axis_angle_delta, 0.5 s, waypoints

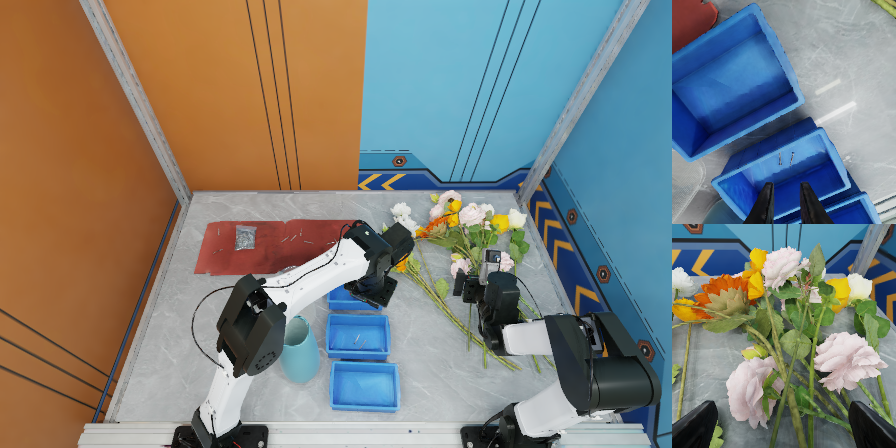R 380 -314 84, 90 -14 -41, -13 -99 6, 94. L 280 -22 129, 9 -9 -99, -48 -88 4, 19. Camera -121 55 900, 63 1 -77, 0 -100 -1

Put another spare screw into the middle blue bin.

right position: 0.0 0.0 0.0
left position: 15.9 5.9 -2.6; rotation: -0.23 -0.97 0.01 10.0; gripper: 2.0
